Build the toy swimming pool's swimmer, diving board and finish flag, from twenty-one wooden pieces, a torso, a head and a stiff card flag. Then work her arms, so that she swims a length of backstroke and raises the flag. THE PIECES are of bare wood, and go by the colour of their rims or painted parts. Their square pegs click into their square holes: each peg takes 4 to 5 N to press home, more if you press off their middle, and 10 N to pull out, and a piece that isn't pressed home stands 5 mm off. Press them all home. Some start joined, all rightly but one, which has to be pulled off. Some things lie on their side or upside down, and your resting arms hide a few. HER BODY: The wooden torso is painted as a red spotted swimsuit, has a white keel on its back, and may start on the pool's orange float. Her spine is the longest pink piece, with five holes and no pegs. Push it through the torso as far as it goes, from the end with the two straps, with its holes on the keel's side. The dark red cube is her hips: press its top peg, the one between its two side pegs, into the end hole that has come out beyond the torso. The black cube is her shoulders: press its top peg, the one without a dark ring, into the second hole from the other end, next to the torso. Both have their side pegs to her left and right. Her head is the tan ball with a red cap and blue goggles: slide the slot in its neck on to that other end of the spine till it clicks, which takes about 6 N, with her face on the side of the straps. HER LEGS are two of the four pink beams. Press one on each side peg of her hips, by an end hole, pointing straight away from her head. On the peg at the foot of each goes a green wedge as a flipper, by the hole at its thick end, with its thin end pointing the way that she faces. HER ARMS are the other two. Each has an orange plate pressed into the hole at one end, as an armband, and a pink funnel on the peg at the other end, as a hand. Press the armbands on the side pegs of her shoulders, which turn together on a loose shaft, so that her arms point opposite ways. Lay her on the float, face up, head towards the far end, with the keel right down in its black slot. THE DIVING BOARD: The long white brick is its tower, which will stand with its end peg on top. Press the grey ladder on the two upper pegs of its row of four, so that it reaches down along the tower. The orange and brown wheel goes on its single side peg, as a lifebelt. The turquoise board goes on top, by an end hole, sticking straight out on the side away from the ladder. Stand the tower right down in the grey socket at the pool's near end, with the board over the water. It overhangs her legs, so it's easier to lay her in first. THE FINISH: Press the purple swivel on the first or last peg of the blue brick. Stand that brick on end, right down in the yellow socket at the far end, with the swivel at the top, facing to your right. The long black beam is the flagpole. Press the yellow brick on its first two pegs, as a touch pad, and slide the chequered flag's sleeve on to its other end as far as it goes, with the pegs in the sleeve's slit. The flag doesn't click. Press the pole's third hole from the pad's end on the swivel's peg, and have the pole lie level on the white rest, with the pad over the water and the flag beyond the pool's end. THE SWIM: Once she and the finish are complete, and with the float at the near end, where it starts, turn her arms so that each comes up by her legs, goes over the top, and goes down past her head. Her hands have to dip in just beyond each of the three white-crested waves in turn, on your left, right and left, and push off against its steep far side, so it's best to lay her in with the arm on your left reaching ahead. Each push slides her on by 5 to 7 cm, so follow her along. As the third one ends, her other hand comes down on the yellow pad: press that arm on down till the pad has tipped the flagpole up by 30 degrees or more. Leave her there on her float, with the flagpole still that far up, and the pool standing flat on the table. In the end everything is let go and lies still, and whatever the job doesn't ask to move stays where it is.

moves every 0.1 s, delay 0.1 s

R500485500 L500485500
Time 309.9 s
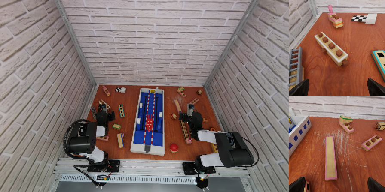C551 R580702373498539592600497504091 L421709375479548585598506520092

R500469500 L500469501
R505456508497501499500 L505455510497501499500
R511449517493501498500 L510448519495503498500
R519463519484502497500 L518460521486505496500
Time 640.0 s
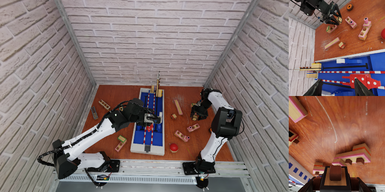C551 R586700353471594482589519460057 L517657333571559539485567427051

R423456459483527515490 L529515496533509527500
R425457459483526515490 L530515496534510526500
R433460462484525513490 L527514499532508523500
R441463466484523512490 L524512501529507519500
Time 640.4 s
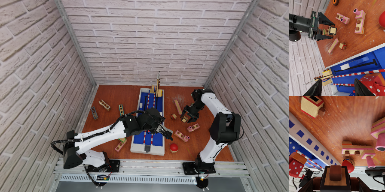C551 R563690345455587479576525440057 L529664327564563545456577454051

R453468472486520510490 L519509505525505515500
R462473477488517509490 L516507508521503511500
R470478481491514507490 L512505509516502508500
R476480484493511506490 L511504510513501505500
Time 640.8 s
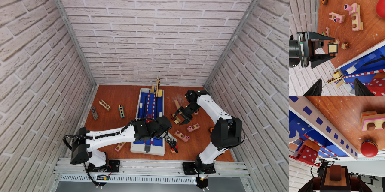C551 R550685340445581478564524427057 L535669326559562551442577473051

R481481486495509505490 L509503510510499503500
R484483488496507504490 L508502511507499501500
R488485488496506503490 L506502510505498501500
R490486489497504503490 L505501510504498500500
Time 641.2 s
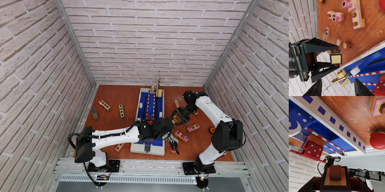C551 R545682338441578480558523422057 L538671327558561553440577478051

R492487489497503503490 L504501509504498500500
R493487489498503502490 L503501509504497500500
R495487489498502502490 L502501508503497500500
R497488489 L501500507503497500500
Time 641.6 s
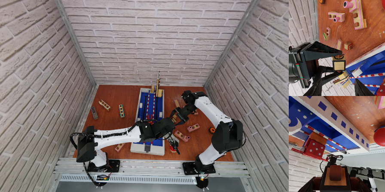C551 R543682338440577480556523420057 L539672327559561553440577479051

R498488490 L500499507503497500500
R499489490 L500498506503497500500
R499489490 L499499507503497500500
R499489490 L499499506503497500500
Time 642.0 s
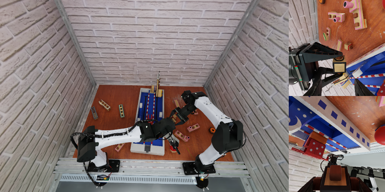C551 R543682338439577480555522420057 L540672327559560553440577479051

R499489490 L499500507503497500500
R499489490 L499500506502497500500
R499491491 L498500506502497500500
R500494492 L498501506502497501500
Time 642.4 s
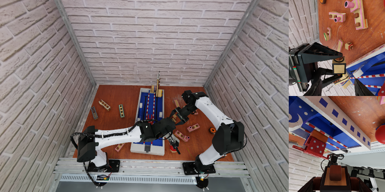C551 R542679337438576481555525420057 L540671328559560554440577480051

R501498495 L498501506502497501500
R501500496 L498501506502497501500
R501500497 L498501506502497501500
R501500497 L498501506502497501500
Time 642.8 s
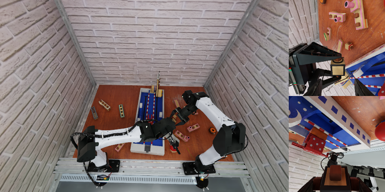C551 R542679336438576481555524420057 L540671328559560554440577480051

R501500497 L498501505502498500500
R501500497 L498500504
R501500498 L499500503
R501500498 L499500502
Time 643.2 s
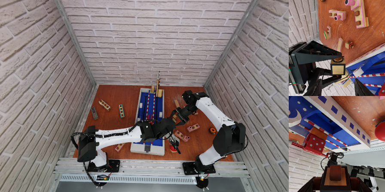C551 R542679336438576480555524420057 L540671328559559555440578480051

R500500498 L498501502
L498501502
L498501502
L498501502
L498501501
L499501501
L498501501
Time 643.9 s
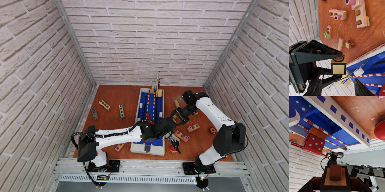C551 R542679336438576480555523420057 L540671329558559555440578480051

L498501501
L498502501
L498502501
L500503505501499501500
L501505509501498501500
L505509513
L509511514
